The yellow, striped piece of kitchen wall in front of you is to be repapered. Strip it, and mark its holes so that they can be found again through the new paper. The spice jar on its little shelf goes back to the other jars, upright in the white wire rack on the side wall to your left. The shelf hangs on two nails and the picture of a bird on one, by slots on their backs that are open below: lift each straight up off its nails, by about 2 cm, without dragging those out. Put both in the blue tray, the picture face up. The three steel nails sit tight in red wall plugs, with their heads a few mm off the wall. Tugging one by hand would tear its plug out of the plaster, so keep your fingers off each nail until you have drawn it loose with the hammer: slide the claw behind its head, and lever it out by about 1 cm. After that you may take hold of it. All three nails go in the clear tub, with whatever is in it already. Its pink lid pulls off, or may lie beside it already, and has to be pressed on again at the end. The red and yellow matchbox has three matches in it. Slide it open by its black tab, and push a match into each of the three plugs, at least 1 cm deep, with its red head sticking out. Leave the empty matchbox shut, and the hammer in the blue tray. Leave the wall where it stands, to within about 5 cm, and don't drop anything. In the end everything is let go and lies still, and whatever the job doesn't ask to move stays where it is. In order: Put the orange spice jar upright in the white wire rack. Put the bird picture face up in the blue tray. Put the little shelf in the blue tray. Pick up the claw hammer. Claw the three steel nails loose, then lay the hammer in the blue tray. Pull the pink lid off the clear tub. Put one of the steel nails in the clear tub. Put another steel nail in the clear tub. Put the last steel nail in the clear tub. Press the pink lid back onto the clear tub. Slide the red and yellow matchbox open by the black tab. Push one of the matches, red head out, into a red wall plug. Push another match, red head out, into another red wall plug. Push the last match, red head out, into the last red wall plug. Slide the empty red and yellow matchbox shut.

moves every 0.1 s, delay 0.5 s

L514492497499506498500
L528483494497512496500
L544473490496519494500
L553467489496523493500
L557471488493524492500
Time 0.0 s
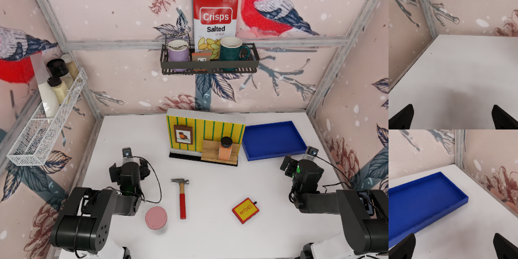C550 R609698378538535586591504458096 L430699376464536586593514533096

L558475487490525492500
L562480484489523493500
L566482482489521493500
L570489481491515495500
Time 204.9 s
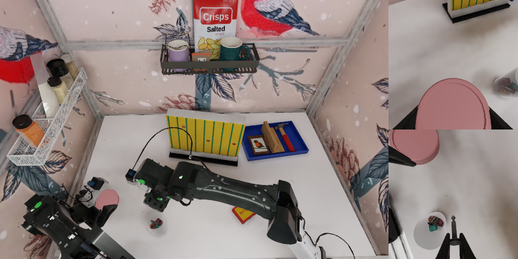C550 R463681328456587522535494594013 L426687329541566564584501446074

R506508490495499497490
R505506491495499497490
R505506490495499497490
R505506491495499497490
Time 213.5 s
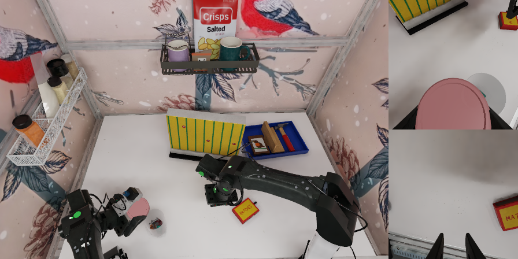C550 R521699332485599503599514508028 L454690323556564552566503425073

R563512508487541498500 L496503503501498502490
R552517505491527498500 L496503503501498502490
R541520502495516499500 L496503503501498502490
R522514500498506499500 L496502503501498502490
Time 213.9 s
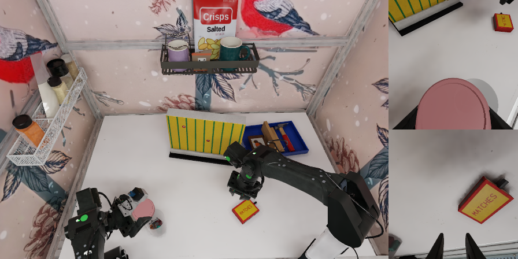C550 R541701340487599497587510452028 L457691322558565550565500424073

R509507500 L496502503
R502502502 L496502503
L496502503501499502490
L496502503501499503490
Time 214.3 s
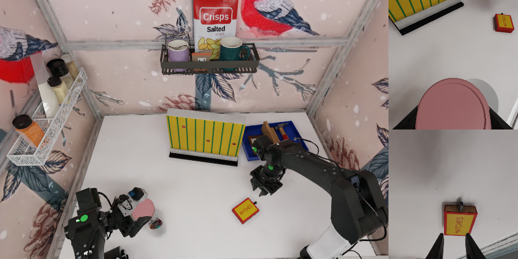C550 R561706344486599490559501420028 L457691322558565550566499425073

R502501499 L496502502
R502501498 L497502502
R502501498 L497502502
R502501498 L498502502
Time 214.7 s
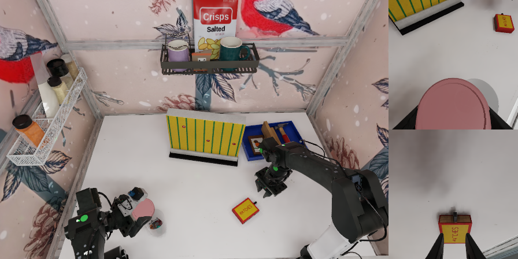C550 R565708344486598490556500417028 L457691323558565550566499425073

R502501498 L498502502
R502501498 L498502502
R502501498 L498502501
R502501499 L498502501
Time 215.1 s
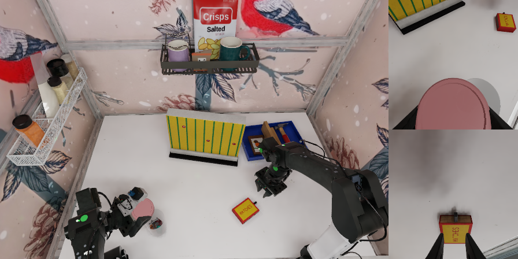C550 R564708344486598490556500417028 L457691323557565550566500425073

L498502501
L498502501
L498502501
L498502501
L499501501
hold
